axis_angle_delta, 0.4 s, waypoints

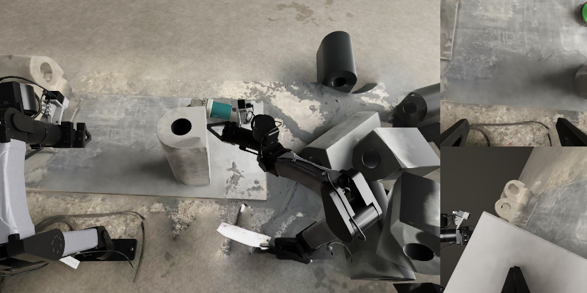R 339 -18 270, 39 92 -5, 41 -22 -88, 0. L 268 384 318, 46 0 -89, 2 -100 1, 92. Camera -107 -39 904, 51 -1 -86, -1 -100 1

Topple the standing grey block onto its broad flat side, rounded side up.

right position: -0.5 3.1 2.2; rotation: 0.11 -0.16 0.98 14.5
left position: 0.0 0.0 0.0
